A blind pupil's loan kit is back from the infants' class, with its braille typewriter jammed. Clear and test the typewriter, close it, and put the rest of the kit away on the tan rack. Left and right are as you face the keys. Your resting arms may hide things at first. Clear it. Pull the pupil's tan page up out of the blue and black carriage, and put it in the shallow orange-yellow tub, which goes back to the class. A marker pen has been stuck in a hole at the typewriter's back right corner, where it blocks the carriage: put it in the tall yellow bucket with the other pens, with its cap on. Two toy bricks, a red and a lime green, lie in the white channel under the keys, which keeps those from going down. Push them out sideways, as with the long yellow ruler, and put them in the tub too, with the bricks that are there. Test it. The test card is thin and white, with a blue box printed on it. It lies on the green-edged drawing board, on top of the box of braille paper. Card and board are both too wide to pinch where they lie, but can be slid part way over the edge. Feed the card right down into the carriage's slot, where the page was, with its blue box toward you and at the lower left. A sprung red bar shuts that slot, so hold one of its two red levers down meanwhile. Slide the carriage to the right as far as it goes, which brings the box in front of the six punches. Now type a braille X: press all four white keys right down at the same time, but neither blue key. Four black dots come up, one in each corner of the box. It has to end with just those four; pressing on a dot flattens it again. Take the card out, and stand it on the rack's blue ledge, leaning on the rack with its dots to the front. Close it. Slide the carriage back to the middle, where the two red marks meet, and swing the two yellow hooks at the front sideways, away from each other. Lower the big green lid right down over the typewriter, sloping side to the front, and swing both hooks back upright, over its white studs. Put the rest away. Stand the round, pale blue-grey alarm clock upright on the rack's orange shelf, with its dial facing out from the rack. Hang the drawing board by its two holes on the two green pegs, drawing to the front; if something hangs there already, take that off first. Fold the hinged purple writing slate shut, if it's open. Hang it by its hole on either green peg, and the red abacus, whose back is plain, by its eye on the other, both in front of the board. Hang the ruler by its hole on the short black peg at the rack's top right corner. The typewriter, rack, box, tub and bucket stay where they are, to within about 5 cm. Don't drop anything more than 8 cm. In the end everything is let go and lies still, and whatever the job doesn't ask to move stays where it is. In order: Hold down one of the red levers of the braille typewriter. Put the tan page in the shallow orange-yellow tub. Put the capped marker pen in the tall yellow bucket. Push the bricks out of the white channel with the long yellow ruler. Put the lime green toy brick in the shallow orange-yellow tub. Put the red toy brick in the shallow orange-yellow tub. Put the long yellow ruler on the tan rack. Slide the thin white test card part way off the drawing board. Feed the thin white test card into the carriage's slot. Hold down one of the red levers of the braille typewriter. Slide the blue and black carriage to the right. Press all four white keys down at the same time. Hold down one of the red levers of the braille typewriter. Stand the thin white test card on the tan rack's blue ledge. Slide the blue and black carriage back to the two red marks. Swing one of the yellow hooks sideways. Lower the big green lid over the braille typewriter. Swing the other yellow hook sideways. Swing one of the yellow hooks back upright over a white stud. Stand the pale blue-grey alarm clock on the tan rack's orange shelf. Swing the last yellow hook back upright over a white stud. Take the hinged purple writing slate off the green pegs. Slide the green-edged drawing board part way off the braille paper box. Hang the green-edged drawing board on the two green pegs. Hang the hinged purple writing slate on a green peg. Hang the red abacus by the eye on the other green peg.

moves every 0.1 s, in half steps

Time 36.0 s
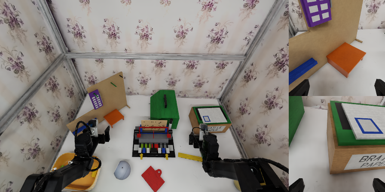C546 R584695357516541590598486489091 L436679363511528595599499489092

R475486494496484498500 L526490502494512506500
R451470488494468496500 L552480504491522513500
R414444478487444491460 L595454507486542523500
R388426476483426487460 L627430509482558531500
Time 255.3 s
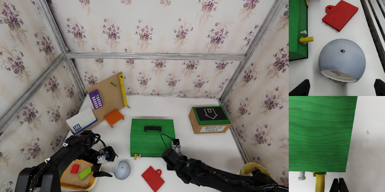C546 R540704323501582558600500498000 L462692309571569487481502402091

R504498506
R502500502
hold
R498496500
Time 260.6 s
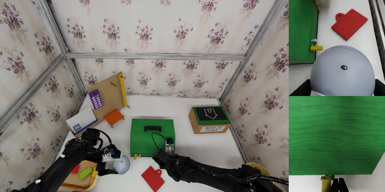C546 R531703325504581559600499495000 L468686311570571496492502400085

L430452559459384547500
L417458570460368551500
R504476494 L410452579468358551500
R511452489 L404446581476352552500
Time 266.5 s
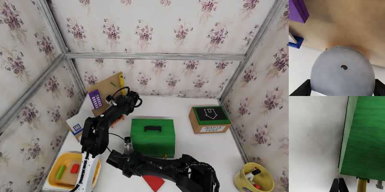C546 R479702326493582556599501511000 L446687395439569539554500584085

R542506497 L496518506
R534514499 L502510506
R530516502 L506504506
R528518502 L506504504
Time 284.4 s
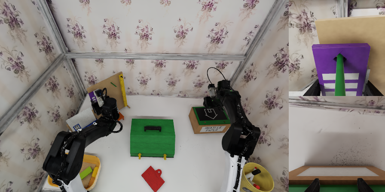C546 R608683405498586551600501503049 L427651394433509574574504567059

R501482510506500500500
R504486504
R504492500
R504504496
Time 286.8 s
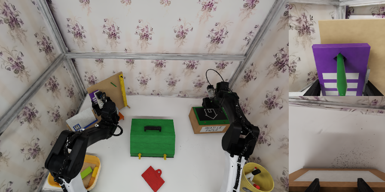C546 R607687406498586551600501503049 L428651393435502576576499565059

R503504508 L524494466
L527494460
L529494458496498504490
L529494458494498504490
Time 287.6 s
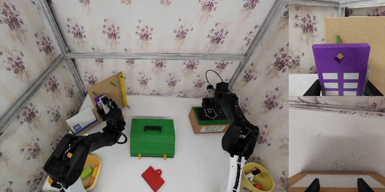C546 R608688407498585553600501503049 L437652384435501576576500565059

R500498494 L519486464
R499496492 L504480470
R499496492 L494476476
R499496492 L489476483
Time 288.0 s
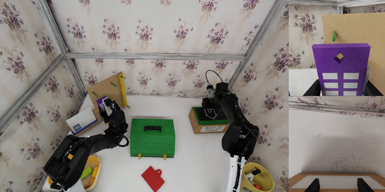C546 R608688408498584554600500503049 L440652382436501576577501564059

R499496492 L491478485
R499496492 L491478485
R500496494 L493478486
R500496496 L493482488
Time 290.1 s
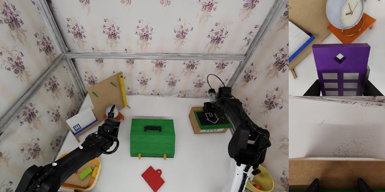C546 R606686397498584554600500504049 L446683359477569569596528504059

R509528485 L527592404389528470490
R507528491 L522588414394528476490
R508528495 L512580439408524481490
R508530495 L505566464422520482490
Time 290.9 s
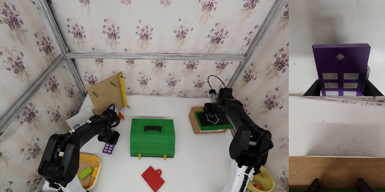C546 R606686395498583555600500504049 L449704349501600507597501475059

R506528496494500500500 L498544502488500497490
R506526496494502500500 L498544500492498497490
R504526496494502500500 L495548488488498499490
R504524496494502500500 L490552475484498501490
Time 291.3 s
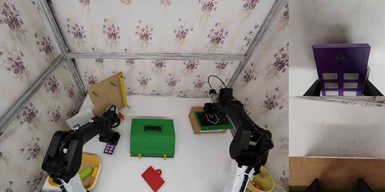C546 R607686396497583556600500505049 L449709350502600505597500474059

R504524494492502501500 L490542475482496501490
R501522492492502501500 L490532479486496501490
R501522492492502501500 L493520484488496501490
R501522490492502501500 L493518486490496499490
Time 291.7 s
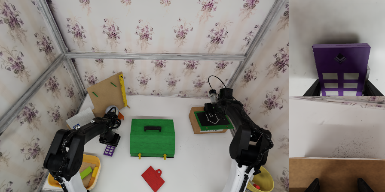C546 R607686396497583556600500505049 L449712349501600503597500474059

R501522490492502501500 L493518484488496499490
R501522490492502501500 L493518484488496501490
R501522490492502501500 L493516484490496501490
R501520490492502501500 L493508486492498501490
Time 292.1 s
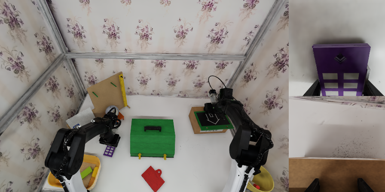C546 R607686396497583556600500505049 L449713349501600501597499474059

R501522490492502501500 L495506490494498500490
R501522490492502501500 L495506490
R501522490492502501500 L495506490
R501522490492502501500 L497504492
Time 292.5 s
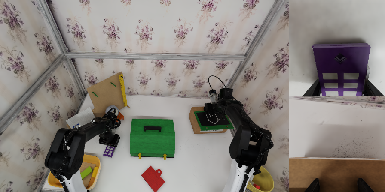C546 R607686396497583556600500505049 L448713348502600500597499475059

R501520490492502501500 L498504494
R501522490492502501500 L500504494
R501522490492502501500 L500502496
R501522490492502501500
R500502500492502501500 L500500500500500500517
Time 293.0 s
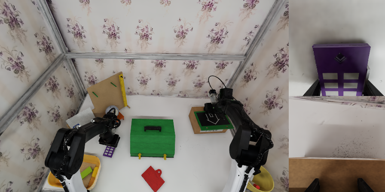C546 R607686396497583556600500505049 L448713348501600500597499475059

R499482508492502501500 L502500502502500500517
R499454510492502501500 L502500502502500500516
R497424510 L500498504
R493396486500514502500 L500498504
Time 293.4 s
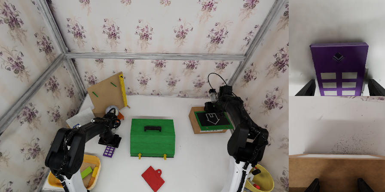C546 R608686396498588548600501504049 L449713347502600499597497475074

R488370469508528505500 L500498504
R488370443521564510500 L500498504
R488364423531598512500 L500498504
R491348430559618508500 L498482504
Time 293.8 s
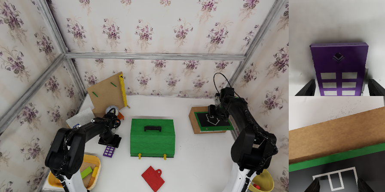C546 R608682379509592538596502472049 L449713347502600499597497475074

R493326466588628499500 L498464504
R495314480622624495500 L498446502
R499302482646618493500 L501426510506500500500
R496326470652600501500 L503422518512500499500
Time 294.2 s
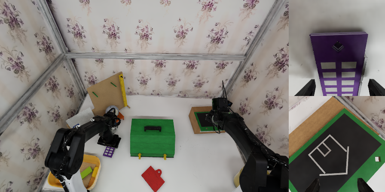C546 R604674365541575551570511429049 L448710345501600494597497475074

R489340465657584506500 L503426520514500499500
R492370469654570519500 L501444516512500499500
R490388473652562525500 L501460514510500499500
R495394486653554535500 L501466516512500499500
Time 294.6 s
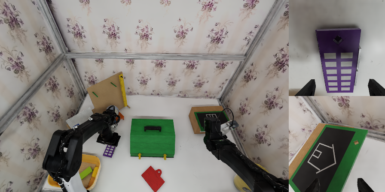C546 R602675355559550564548542423049 L448706345501600494597497475074

R493394492653548541500 L501468518512500499500
R494392498654542549500 L504468522514500499500
R492398501652538553500 L504468522514500497500
R490420499640532552500 L504472522514500497500
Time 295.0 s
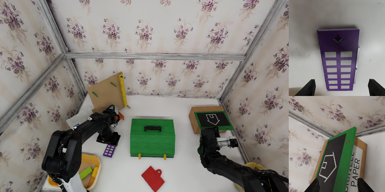C546 R603679351569523568523583448049 L448704346502600496597497475074

R490436495632528552500 L501480516510500499500
R488456497607520542500 L501492510506500500500
R484476501585514534500 L500500504
R483478509562508525500
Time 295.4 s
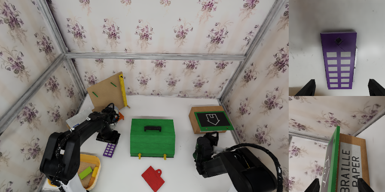C546 R603687348575514565507596471049 L449702347502600499597497475074

R479476516548504519500
R481456517543500515500
R481446519539498511500
R481440519537498511500
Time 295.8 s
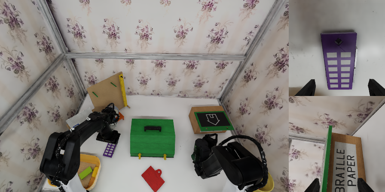C546 R602689348576513564504597476049 L449702348502600499597498475074

R481442519535498509500
R481444519533498510500
R481444519533498508500
R483446519531498508500
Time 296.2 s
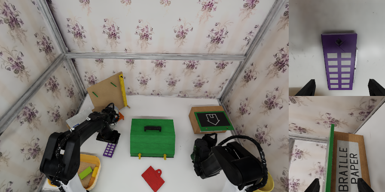C546 R601688348575512565503598479049 L448702348502600500597498475074

R491452515527498506500
R495466508518500505500
R498482504510500503500
R498494502
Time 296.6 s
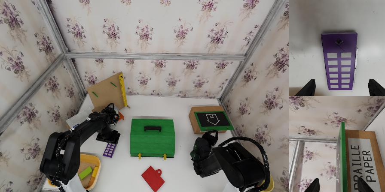C546 R600682350575506566500600491049 L448702348502600499597498475074

hold
hold
hold
R499504518
R501504536
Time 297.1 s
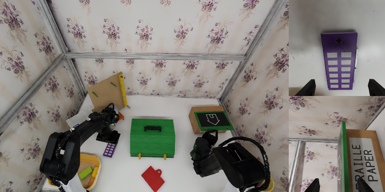C546 R600682351575506566500600492049 L448702348502600499597498475074

R502508554498502498500
R504522560492502499500
R508534552486502497500
R511532541486502495500
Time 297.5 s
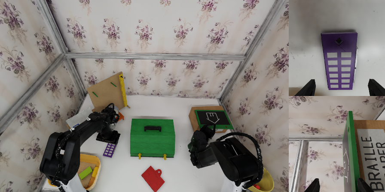C546 R599679360576503565498600497049 L448702348502600499597498475074

R508532527486500495500
R507534516484498495500
R506530506484498495500
R506528504484498495500
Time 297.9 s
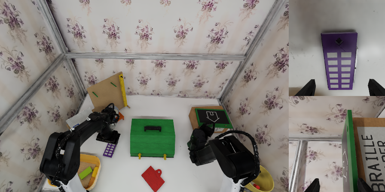C546 R599680362577503564498600497049 L448702348502600499597498475074

R506528506486498497500
R506526506486498497500
R506524504488498497500
R502518504492498497500
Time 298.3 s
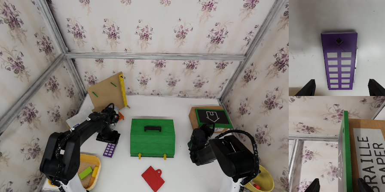C546 R600683363576506564499600492049 L448702348502600499597498475074

R500510502
hold
R500496500
R500494500
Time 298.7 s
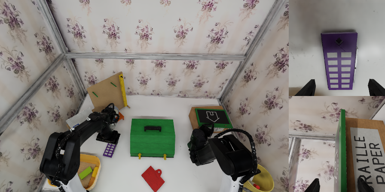C546 R600684363576507565500599489049 L448702348502600499597498475074

R500494500
R500494500
R500494500
R500494500
R500494500
R500496500
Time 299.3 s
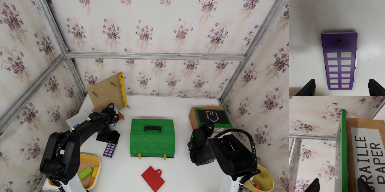C546 R600684363576506565500600490049 L448702348502600499597498475074

hold
hold
hold
hold
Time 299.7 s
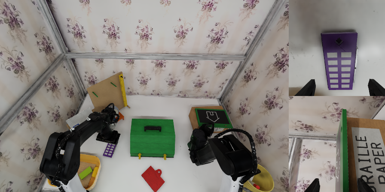C546 R600683363576506565500600491049 L448702348502600499597498475074

R502500498500500500460
R502500498500500500460
R502500498500500500469
R502500498500500500489
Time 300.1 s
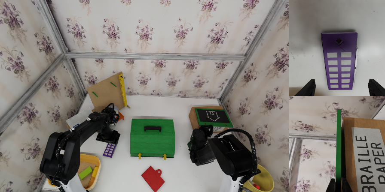C546 R600683363576506565500600491007 L448702348502600499597498475074

R502500498500500500493
R500500498500500500493
R501500492500500500493
R501502484
R502502478
R502502474
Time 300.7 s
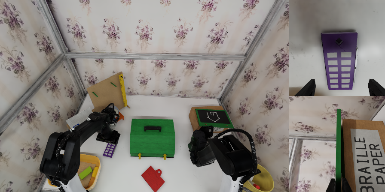C546 R600684362576506565500600492007 L448702348502600499597498475074

R501500480
R499498480
R499500480
R499500480
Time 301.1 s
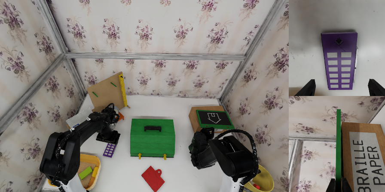C546 R601684359576505565500600492007 L448702348502600499597498475074

R499500480
R498500478
R499500482
R499500486
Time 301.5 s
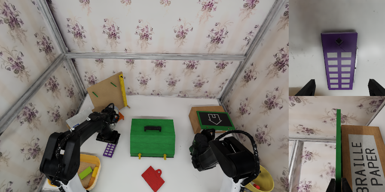C546 R601684357576505565500600492007 L448702348502600499597498475074

R497498490
R497500490
R497500490
R498500494
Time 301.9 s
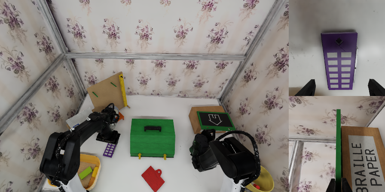C546 R601684356576505565500600492007 L448702348502600499597498475074

R498500496
hold
hold
hold
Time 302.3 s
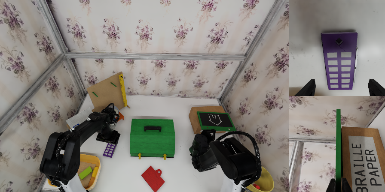C546 R601683356576505564500600491007 L448702348502600499597498475074

hold
hold
R498502502498500500540
R498502502498500500540
R500502502498500500540
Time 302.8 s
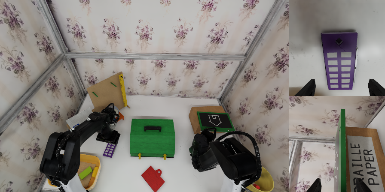C546 R601684356576506564500599490048 L448702348502600499597498475074

R500498502502500502522
R501496510502500502516
R501496518502500502505
R501496520
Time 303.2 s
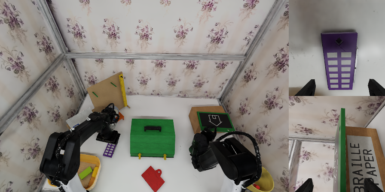C546 R601684357576507564501599489067 L448702348502600499597498475074

R504494522
R504498522
R502502524
R504502526
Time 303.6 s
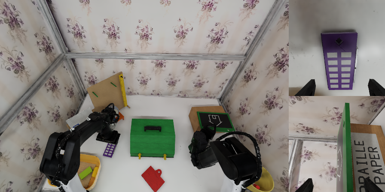C546 R600682359576506564500600491067 L448702348502600499597498475074

R504506526
R506510522
R505514518
R505518514
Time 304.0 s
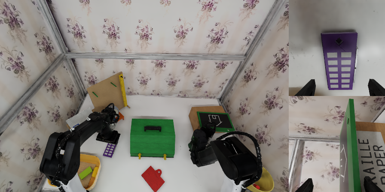C546 R601681361577505564500600492067 L448702348502600499597498475074

R505518512
R505518512
R505516512
R503514510
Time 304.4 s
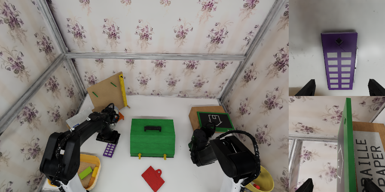C546 R601683361576506564500600490067 L448702348502600499597498475074

R500506506
hold
hold
hold
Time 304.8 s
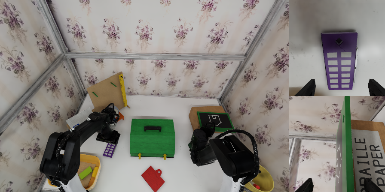C546 R601684362576507565500599490067 L448702348502600499597498475074

hold
R500500500502502500460
R500500500502502500460
R500498500502500500460
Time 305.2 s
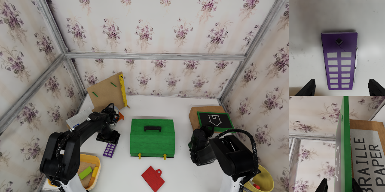C546 R601684363576507565500599489028 L448702348502600499597498475074

R502494498502500500471
R502494498502502500482
R500500496496500498492
R500500496498500498492
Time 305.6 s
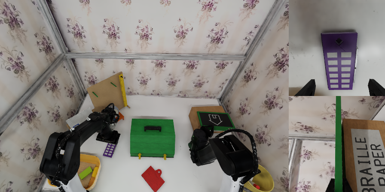C546 R601683363576506565499600492008 L448702348502600499597498475074

R500500496498500498492
hold
hold
hold
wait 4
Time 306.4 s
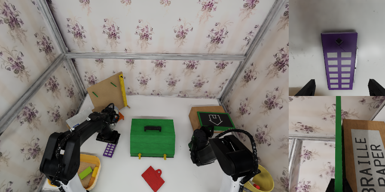C546 R601683362576506565500600492008 L448702348502600499597498475075

hold
hold
R500478500
R502454500
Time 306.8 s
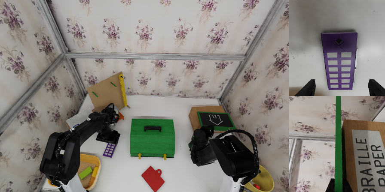C546 R601682362576506565501599490008 L448702348502600499597498475075

R486428503494492494492
R470410506495484490492
R433406515482462475492
R395412524469440462492
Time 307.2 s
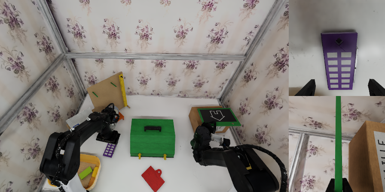C546 R597669361571505570510598484008 L448702348502600499597498475074

R370416528460424449492
R360418526460418441492
R355422523465416432492
R349422521473414428492
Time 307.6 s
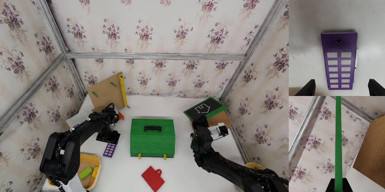C546 R578658362541506591546585473008 L448702347502600499597498475075

R345410520487416431492 L500474500508516503469
R345390518499418434492 L502448500515530507469
R346380511512420439492 L502408502527552514484
R350378505520420440492 L504382500534568520500
